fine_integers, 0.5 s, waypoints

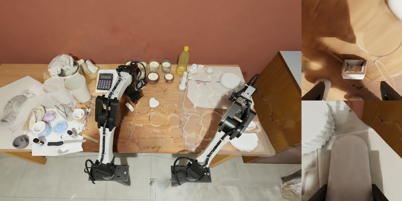R 466 -585 30, 57 -39 -73, -57 -82 -1, 61. L 417 123 89, -2 5 -100, -70 -71 -2, 81. Camera -110 -14 948, 51 2 -86, 2 -100 -1
46600,-58548,2977,26086,-8262,10412,6081,41697,12273,8878,-28684,11769,565,8147

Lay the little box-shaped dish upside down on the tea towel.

46852,-58807,3872,25772,-8144,10798,4582,40564,13197,7986,-28699,11628,1867,8114
